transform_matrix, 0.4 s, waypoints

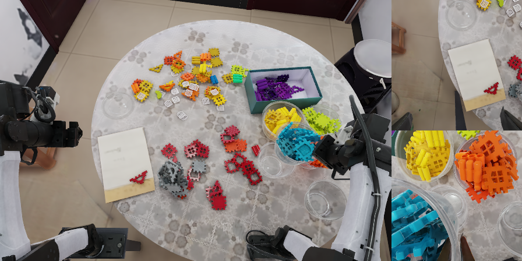R 254 -396 238, 40 1 -92, -56 -79 -25, 8. L 272 346 314, 45 -2 -89, -1 -100 2, 92. Camera -17 -10 927, 44 -2 -90, 1 -100 2
right matrix: 0.725 -0.564 0.396 0.254 -0.617 -0.787 0.009 -0.396 0.307 -0.251 -0.918 0.238; gripper: 0.008
left matrix: 0.892 -0.007 0.452 0.272 0.002 -1.000 -0.020 0.346 0.452 0.019 -0.892 0.314; gripper: 0.092

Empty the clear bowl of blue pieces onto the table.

right matrix: 0.815 -0.413 0.406 0.293 -0.487 -0.869 0.093 -0.340 0.314 -0.274 -0.909 0.243; gripper: 0.000
left matrix: 0.891 -0.008 0.454 0.272 0.001 -1.000 -0.020 0.346 0.454 0.019 -0.891 0.314
